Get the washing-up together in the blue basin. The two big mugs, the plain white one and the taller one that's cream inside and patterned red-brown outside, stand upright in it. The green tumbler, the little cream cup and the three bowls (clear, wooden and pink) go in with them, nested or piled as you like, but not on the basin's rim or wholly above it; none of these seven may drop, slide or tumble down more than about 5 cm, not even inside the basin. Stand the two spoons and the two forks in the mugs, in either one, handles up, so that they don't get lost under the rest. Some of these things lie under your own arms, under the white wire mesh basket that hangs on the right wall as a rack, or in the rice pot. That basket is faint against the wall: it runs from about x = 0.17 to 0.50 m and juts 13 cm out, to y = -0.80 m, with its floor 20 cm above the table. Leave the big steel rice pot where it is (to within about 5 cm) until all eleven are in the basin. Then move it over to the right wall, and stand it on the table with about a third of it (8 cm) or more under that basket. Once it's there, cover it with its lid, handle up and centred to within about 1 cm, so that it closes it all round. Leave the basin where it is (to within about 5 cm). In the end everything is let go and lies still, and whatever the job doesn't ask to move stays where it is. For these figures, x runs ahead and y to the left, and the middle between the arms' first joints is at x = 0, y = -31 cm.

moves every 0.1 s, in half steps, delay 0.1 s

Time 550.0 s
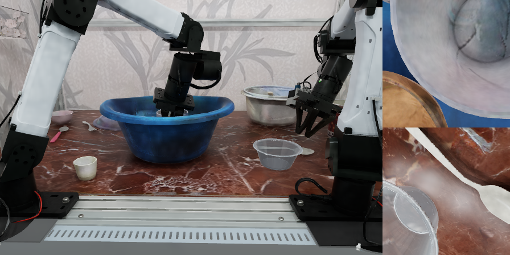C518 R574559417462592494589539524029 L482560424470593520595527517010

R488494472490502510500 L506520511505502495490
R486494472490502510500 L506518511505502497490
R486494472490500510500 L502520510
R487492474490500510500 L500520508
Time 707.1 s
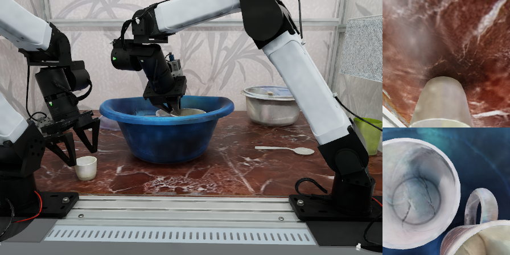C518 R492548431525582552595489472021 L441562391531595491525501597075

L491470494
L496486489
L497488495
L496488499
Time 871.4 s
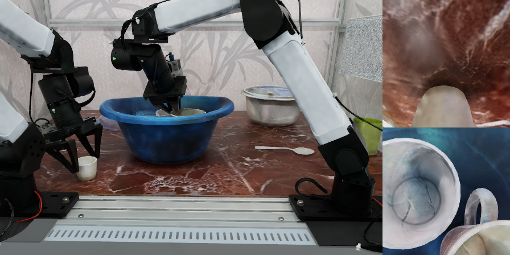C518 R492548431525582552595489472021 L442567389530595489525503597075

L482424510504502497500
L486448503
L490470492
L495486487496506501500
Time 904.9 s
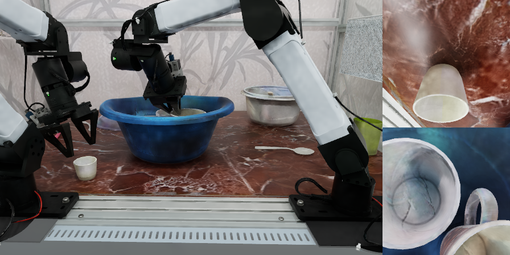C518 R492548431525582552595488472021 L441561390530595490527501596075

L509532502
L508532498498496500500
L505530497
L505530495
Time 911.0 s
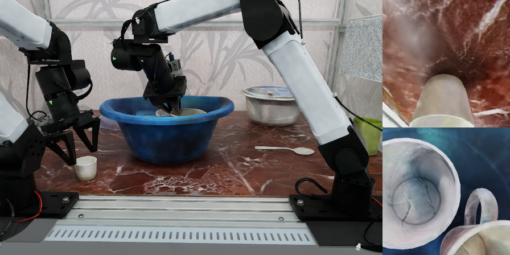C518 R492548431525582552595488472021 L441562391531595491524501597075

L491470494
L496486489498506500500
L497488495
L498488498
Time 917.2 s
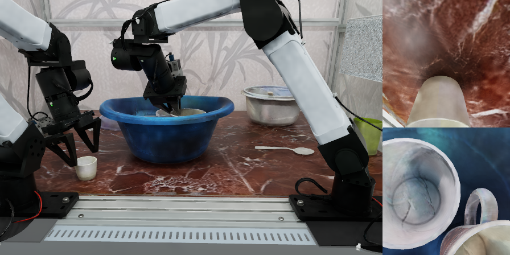C518 R492548431525582552595488472021 L442566390531595491527500596075

L505520497
L503516495
L501514496
L500514492
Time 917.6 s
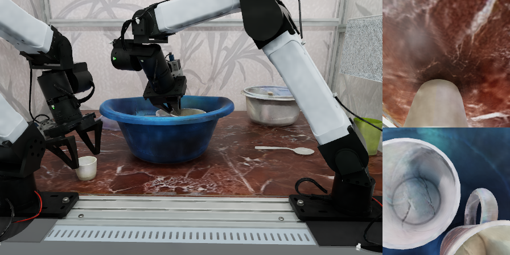C518 R492548431525582552595488472021 L443567391531595492527499596075

L500514492
L501510494
L502506498
hold
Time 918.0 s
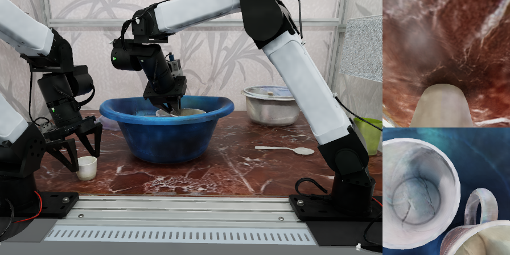C518 R492548431525582552595488472021 L443568390530595491526501596075

hold
hold
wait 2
L491478496498502500500
L484454493496504501500
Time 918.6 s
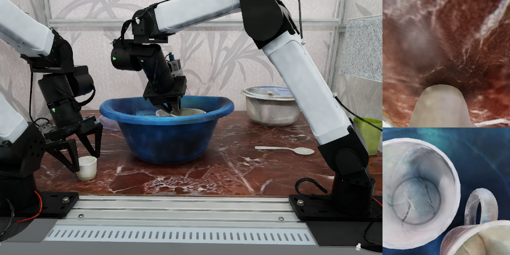C518 R492548431525582552595488472021 L443568389530595491526501597075

L482434500498502500500
L482424510
L486446503
L491470494
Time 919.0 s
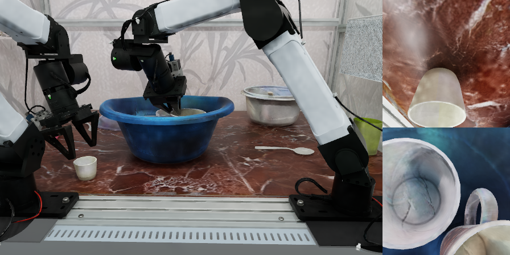C518 R492548431525582552595488472021 L441560392531595492524501597075

L494486489
L495488495
L496488499
L498488500
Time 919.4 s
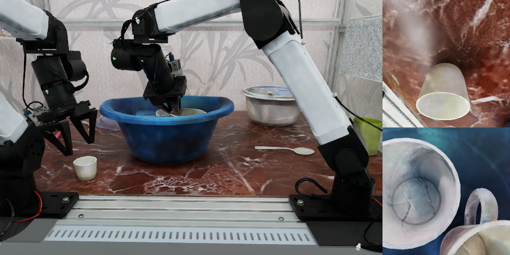C518 R492548431525582552595488472021 L440559390530595489526503597075

L498490502
L498492502
L500496502
hold
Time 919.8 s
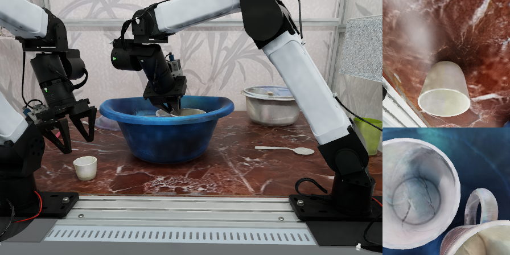C518 R492548431525582552595488472021 L440558390530595489527503596075

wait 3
L507516503504498499500
L511530504
L513542503
L511542502500494500500
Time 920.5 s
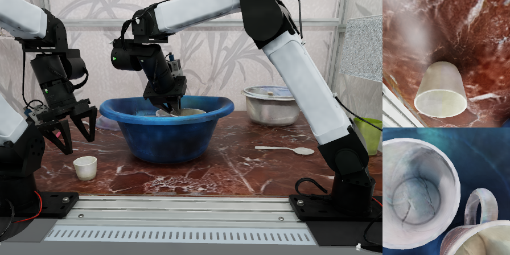C518 R492548431525582552595488472021 L441560390531595491527500596075

L509538502
L509534502
L508532498498496500500
L505532497
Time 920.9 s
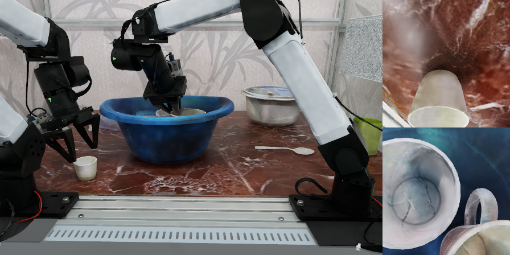C518 R492548431525582552595488472021 L442564390531595492527499596075

L505532495
L505532493496498501500
L505528493
L503522495
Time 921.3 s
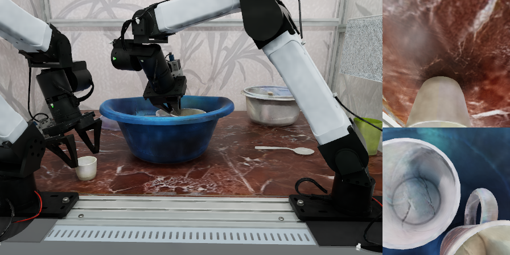C518 R492548431525582552595488472021 L443566390531595492527500596075

L501516496
L501514496
L501514494
L499512494
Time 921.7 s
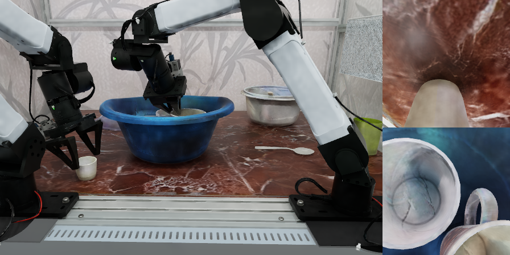C518 R492548431525582552595488472021 L443568390531595491527500596075

L499508496
hold
hold
hold
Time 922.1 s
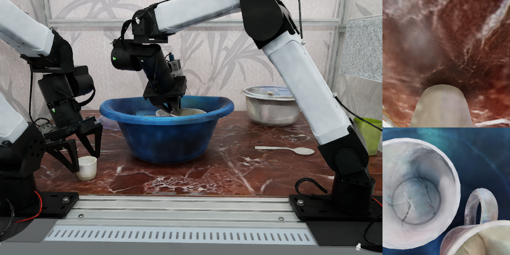C518 R492548431525582552595488472021 L443569390531595491526501597075

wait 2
L491476498498502500500
L485454495496504501500
L482434502498504500500
L482426510502502500500
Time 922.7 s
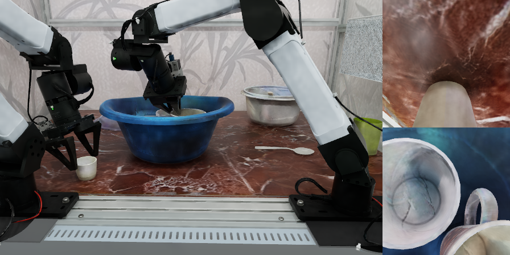C518 R492548431525582552595488472021 L442564390530595490525502597075

L486446501
L490468492
L496484489
L497488495
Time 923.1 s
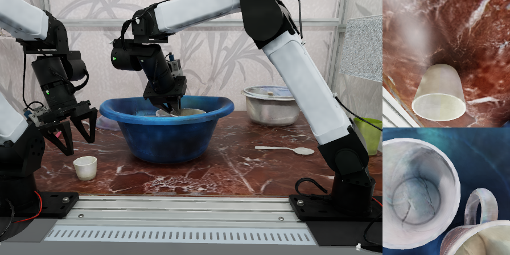C518 R492548431525582552595488472021 L440559390530595490525503597075

L498488498
L498488500
L498488502
L499492504
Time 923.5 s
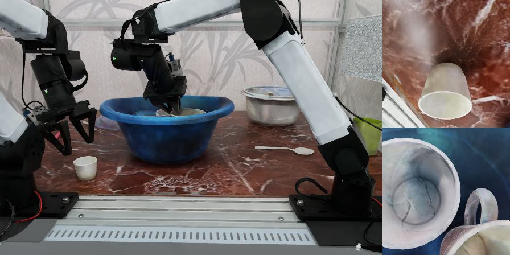C518 R492548431525582552595488472021 L440558390530595490526502597075

L500496502
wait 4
L507516503
L511530504504498499500
L513542505
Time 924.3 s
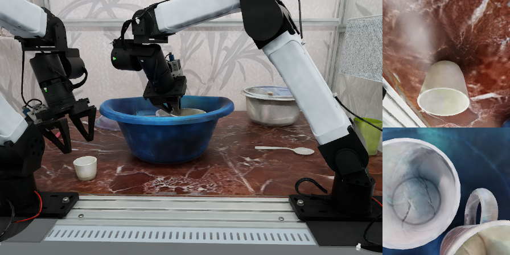C518 R492548431525582552595488472021 L441558391531595491527501596075

L511542502
L509536504
L509532502
L507532496
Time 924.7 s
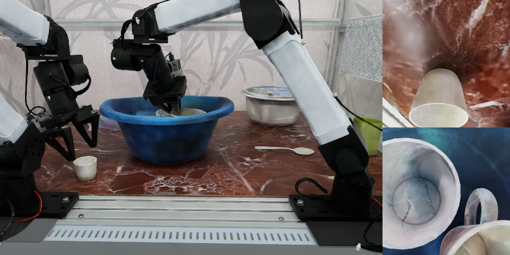C518 R492548431525582552595488472021 L442563391531595492527499596075

L507532494496498501500
L507530494
L507530494
L505528493
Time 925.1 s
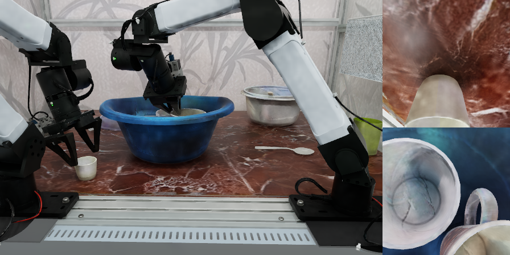C518 R492548431525582552595488472021 L443566390531595492527500596075

L503522495
L501518496
L501514496
L501514494
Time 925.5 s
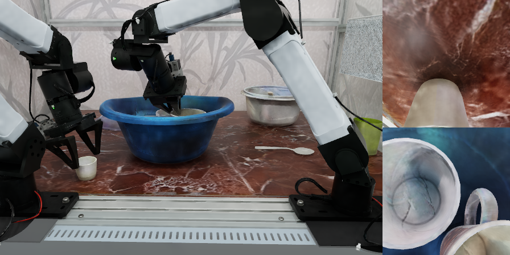C518 R492548431525582552595488472021 L443567390531595492527499596075

L500514492
L501512494
L499508496
hold
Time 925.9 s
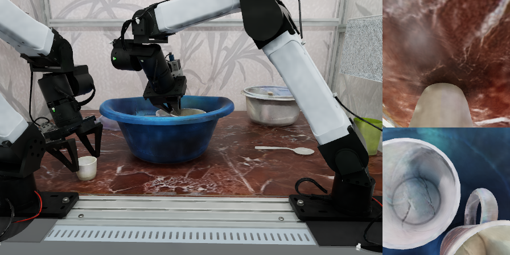C518 R492548431525582552595488472021 L443568389530595491526501597075

hold
hold
hold
L491476498498502500500
L485454495496504501500
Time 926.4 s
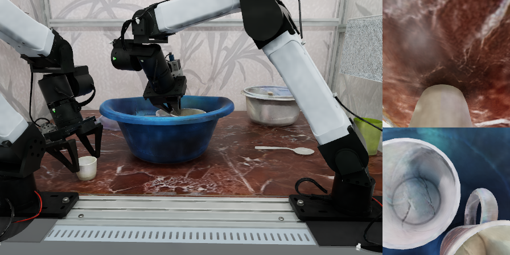C518 R492548431525582552595488472021 L443569389530595491526501597075

L482434500498502500500
L481426508502502500500
L486446501
L491470494
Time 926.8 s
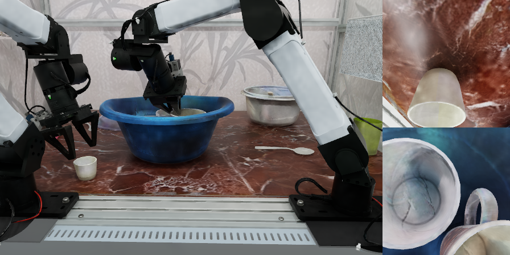C518 R492548431525582552595488472021 L441560392531595492524501597075

L496486489498506500500
L496488493
L498488498
L498488500
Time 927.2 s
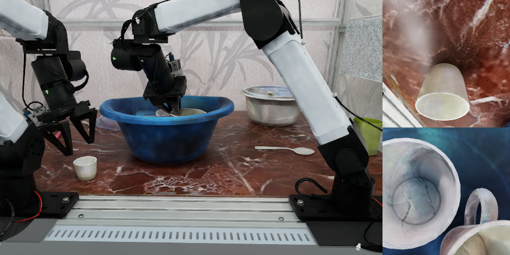C518 R492548431525582552595488472021 L440559390530595489525503597075

L498488502
L498492502
L500496502
hold
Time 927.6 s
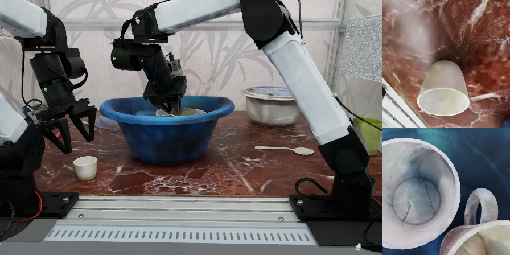C518 R492548431525582552595488472021 L440558390530595490526502596075

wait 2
L507518503
L511532504502498500500
L513542503
L511542502
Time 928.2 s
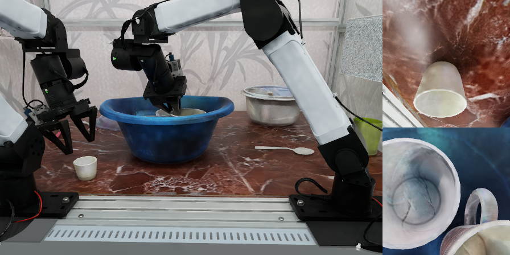C518 R492548431525582552595488472021 L441560390531595491527500596075

L511536502
L509532502
L507532496
L507532496
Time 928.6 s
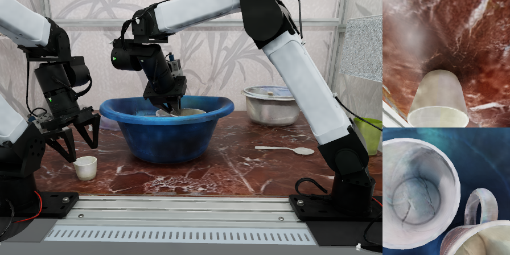C518 R492548431525582552595488472021 L442564390531595492527500596075

L507530494
L507530494496498501500
L505526495
L503522495
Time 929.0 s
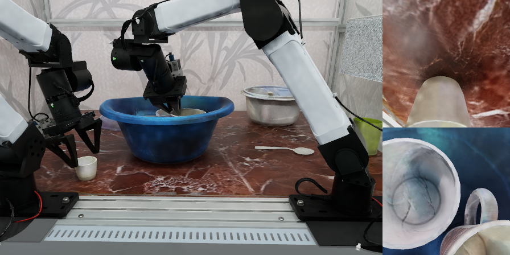C518 R492548431525582552595488472021 L443566390530595491527500596075

L501516496
L501514496
L501514494
L501514494
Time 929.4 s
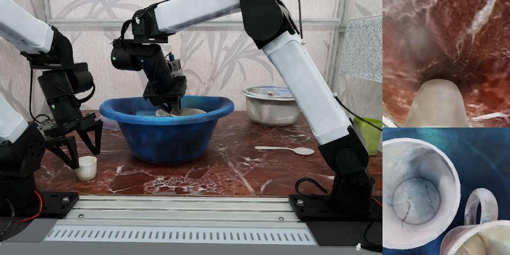C518 R492548431525582552595488472021 L443567390531595491527500596075

L501512494
L502506498
hold
hold
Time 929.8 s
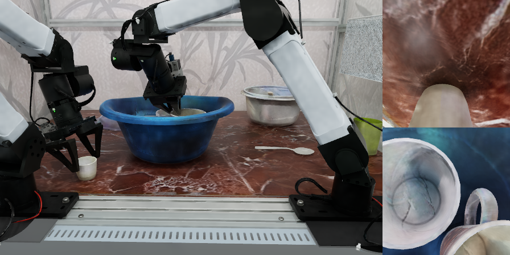C518 R492548431525582552595488472021 L443568390530595491526501597075

hold
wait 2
L491478496
L484454493496504501500
L480434500498502500500
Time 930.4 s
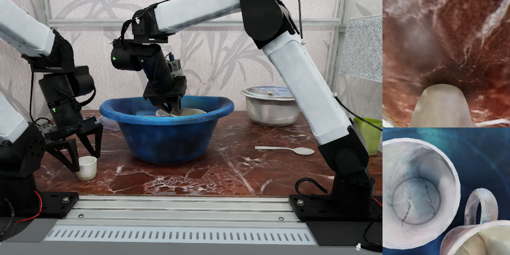C518 R492548431525582552595488472021 L443567389530595489526503597075

L480424510504502499500
L486446503
L490470492
L496484489
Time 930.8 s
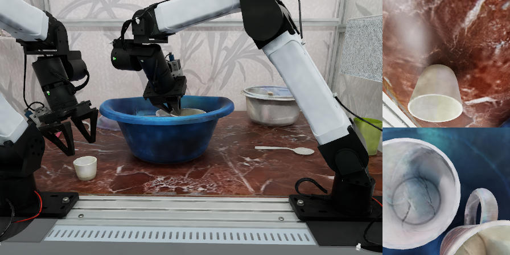C518 R492548431525582552595488472021 L441559391531595491525501597075

L497488495
L498488500
L498488502
L499488504
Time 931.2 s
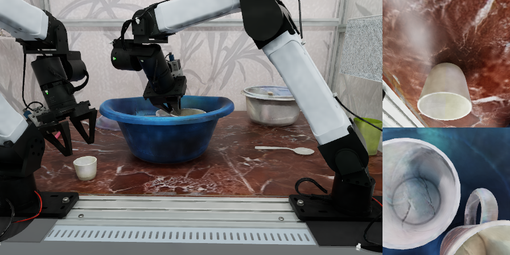C518 R492548431525582552595488472021 L440559390530595489526503597075

L499490504
L498496502
hold
hold
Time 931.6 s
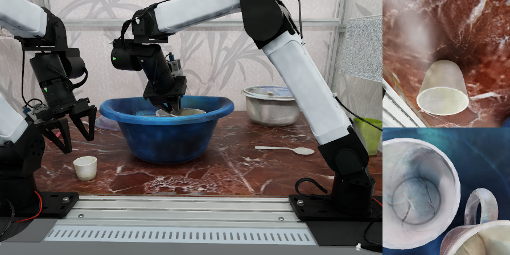C518 R492548431525582552595488472021 L440558390531595490527501596075

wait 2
L506518501
L511532502502498500500
L513542503
L511540502
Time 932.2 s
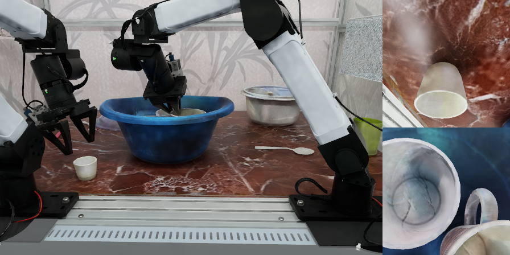C518 R492548431525582552595488472021 L441560390530595490527501596075

L511534504
L509532502
L510532498
L507530496
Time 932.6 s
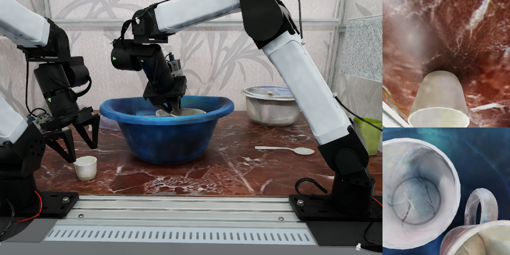C518 R492548431525582552595488472021 L442564390531595492527500596075

L507528496496496501500
L507530494
L505526495
L505520495
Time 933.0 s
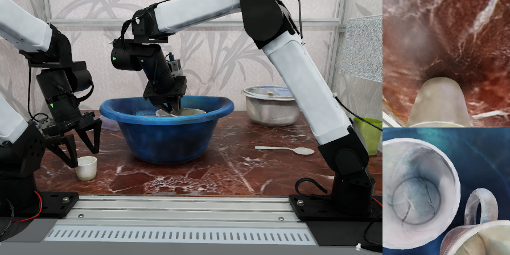C518 R492548431525582552595488472021 L443567390531595491527500596075

L504514497
L504514497
L501514496
L501514494
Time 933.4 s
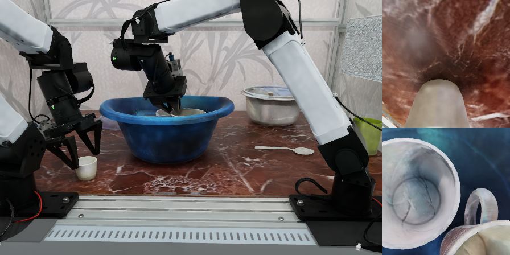C518 R492548431525582552595488472021 L443567390531595492526500597075

L501510494
L502506498
hold
hold
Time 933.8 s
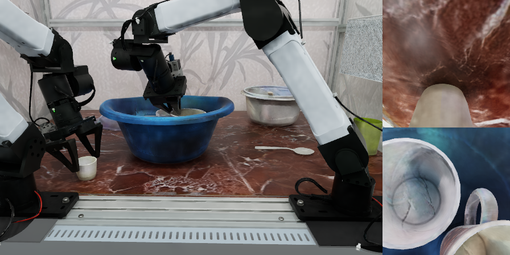C518 R492548431525582552595488472021 L443568390530595491525501597075

hold
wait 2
L491476496498504500500
L484452493496506501500
L482434500498504500500
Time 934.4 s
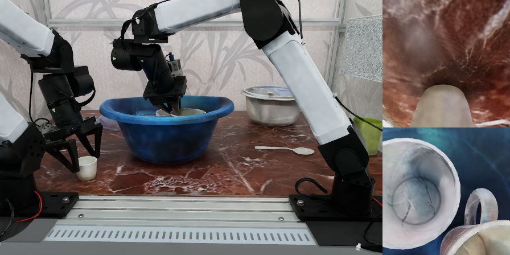C518 R492548431525582552595488472021 L443567389530595489525503597075

L482424510504502497500
L486448503
L491470494
L496484489498506500500
